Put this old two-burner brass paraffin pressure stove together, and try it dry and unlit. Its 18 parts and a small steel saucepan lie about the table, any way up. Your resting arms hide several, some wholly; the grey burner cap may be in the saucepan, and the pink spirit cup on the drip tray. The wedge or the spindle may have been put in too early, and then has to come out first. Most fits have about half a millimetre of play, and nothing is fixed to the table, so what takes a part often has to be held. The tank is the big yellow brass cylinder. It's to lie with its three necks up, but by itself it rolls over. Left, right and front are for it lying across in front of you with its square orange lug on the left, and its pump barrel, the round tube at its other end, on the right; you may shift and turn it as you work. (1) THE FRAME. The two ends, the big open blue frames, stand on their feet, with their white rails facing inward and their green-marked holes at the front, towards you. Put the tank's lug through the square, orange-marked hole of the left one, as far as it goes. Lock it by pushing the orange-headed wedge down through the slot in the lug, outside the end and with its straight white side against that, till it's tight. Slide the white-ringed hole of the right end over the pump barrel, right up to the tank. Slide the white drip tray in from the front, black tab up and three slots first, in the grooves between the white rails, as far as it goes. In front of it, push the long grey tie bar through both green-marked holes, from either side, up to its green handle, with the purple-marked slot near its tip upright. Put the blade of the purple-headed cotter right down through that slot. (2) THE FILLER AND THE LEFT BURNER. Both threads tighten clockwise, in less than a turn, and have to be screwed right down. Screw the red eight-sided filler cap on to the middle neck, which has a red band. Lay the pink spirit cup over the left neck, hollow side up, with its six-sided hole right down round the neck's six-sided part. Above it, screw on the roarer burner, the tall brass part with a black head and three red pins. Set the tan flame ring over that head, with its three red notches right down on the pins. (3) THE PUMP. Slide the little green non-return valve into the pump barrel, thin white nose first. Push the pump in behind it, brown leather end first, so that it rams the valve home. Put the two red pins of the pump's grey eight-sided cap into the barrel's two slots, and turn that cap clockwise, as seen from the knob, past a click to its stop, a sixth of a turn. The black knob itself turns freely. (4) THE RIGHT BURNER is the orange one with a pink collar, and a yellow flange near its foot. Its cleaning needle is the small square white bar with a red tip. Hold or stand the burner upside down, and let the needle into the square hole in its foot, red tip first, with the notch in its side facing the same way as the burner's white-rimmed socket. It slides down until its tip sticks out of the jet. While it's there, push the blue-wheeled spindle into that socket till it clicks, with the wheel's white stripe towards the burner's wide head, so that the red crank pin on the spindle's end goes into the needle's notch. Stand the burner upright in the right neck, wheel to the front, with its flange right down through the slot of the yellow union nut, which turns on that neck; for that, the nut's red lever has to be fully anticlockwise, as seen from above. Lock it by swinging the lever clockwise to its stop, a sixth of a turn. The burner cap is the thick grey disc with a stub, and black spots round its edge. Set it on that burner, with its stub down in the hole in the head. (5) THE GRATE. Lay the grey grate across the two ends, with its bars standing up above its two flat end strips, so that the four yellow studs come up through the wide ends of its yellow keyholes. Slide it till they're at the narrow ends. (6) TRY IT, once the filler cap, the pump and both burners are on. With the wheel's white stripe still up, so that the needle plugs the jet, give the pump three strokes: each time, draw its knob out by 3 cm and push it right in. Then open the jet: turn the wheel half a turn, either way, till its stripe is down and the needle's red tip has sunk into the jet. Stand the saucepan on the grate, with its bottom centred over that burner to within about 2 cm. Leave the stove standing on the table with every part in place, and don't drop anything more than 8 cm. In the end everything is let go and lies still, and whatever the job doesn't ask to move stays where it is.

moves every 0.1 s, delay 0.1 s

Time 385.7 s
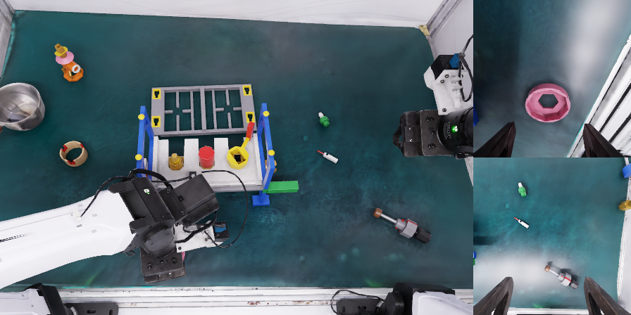C563 R588630326500592540600499502076 L479675285499600498520499402066

L505515504502501499500
L505514503
L505513503
L505513503
L504511503
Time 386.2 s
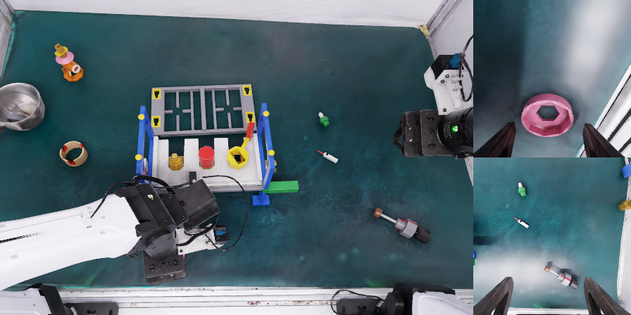C563 R588630326500592540600499502076 L479679285500600499519499402066

L504510503
L504509503
L503507503
L502506502
L502505502
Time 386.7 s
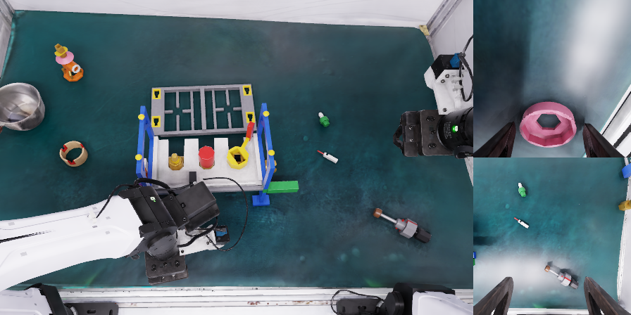C563 R588630326500592540600499502076 L480681285501600500519500402066

L502505502
L502504502
L501504501500501501493
L501502501500501501493
hold
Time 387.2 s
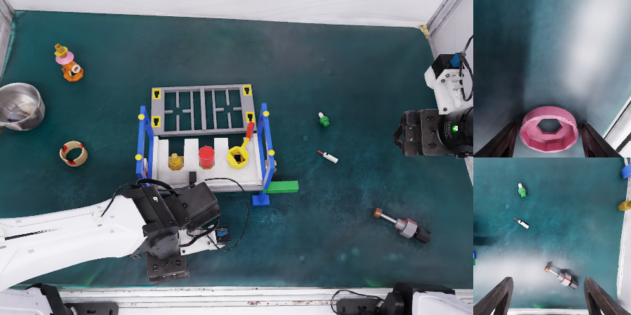C563 R588630326500591540600499502076 L480682286500600500519500402061

hold
hold
hold
L501499501500500500460
L501499501500500500460
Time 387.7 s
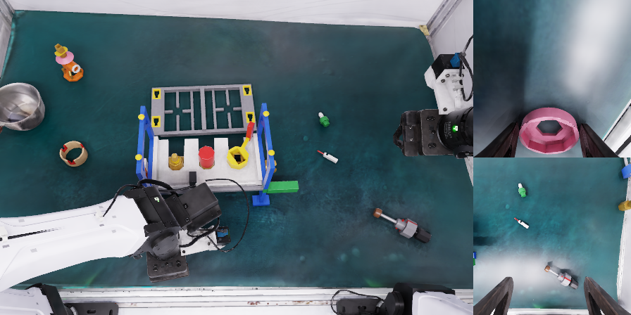C563 R588630326500591540600499502076 L480683286499600500518500402055

L501499500500500499460
L501499500500500499460
L501499500500500499460
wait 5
L502485501
L502471501
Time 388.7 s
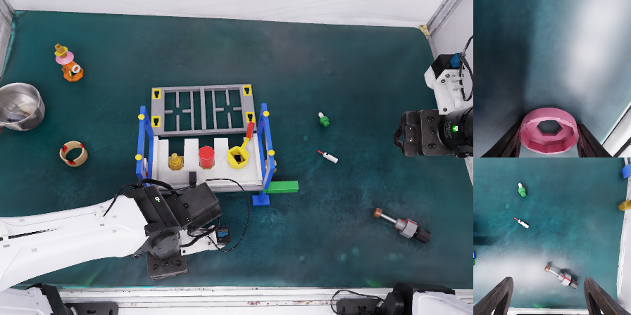C563 R588630326500592540600499502076 L480683286499600500518500402052

L506452506
L507441509
L505438514499501502490
L500440516498502503490
L495445523497502505490
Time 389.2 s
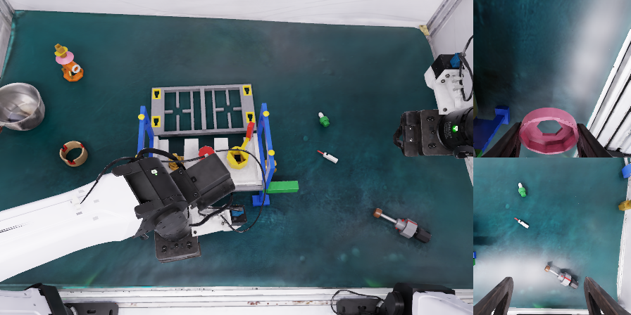C563 R588630326500592540600499502076 L487662292506600505517504402052

L493451528496503506490
L491465530495504506490
L489476529496505506490
L488483528496505506490
L488492530496506505490
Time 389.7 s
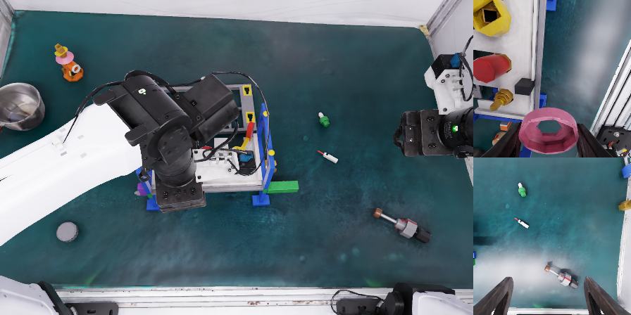C563 R588630326500592540600499502076 L489643308506600506515505401052

L487499535496506504490
L486506534496506504490
L489506523496505503490
L491510515496505503490
L491513510496504502490
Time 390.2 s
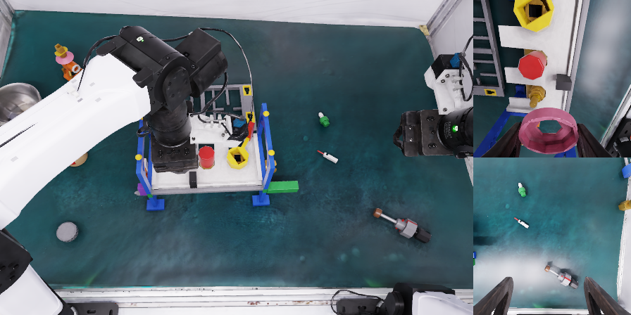C563 R588630326500592540600499502076 L485643321503600504511504401051

L491515510496503502490
L491515510497502502490
L494514508497501501490
L495514507
L495514506497501501490
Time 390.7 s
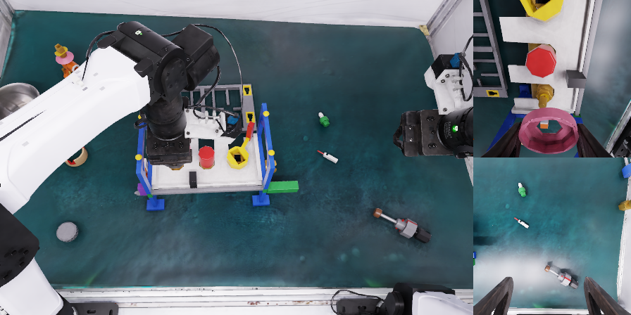C563 R588630326500592540600499502076 L483646325501600503508502400051

L494515505497501501490
L494515504497501502490
L494514504497500502490
L496512503497500501490
L496511501497500501490
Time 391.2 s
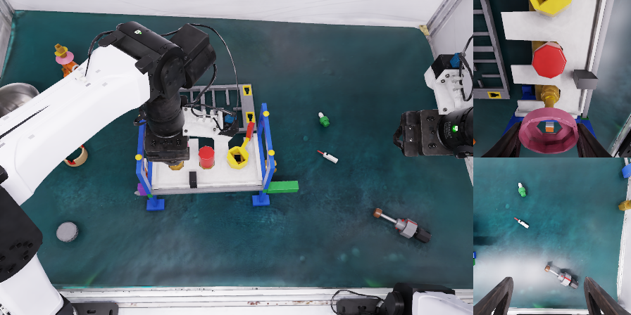C563 R588630326500592540600499502076 L481648327501600502506502400051

L497509500497499501490
L497509499497499501490
L497508499497499501490
L497508499497499501490
L497507498497499501490
L498505498
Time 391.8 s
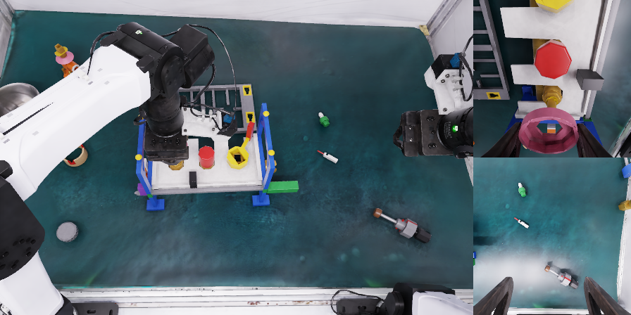C563 R588630326500592540600499502076 L481650328500600501506501400051

L500502498
hold
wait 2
L501505499
L501510499500501500490
L501513500
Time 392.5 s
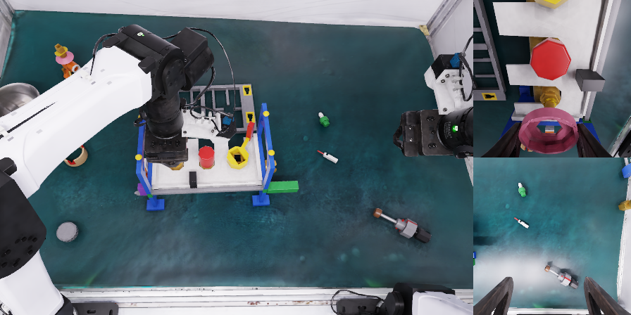C563 R588630326500592540600499502076 L480651327500600499507499400051

L502512501
L503507503
L502506502
L502506502
L502506501
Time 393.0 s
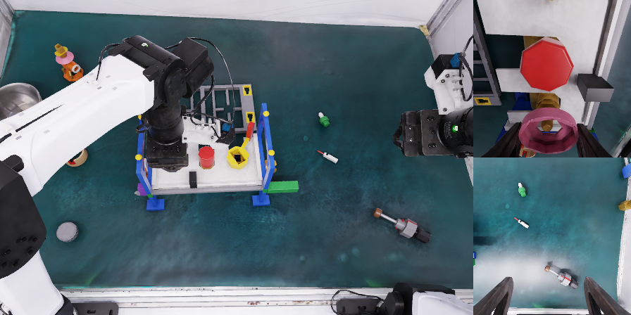C563 R588630326500592540600499502076 L480656327499600499507499400051

L502506502
L502506502
L502506502
L502504501
L502502502
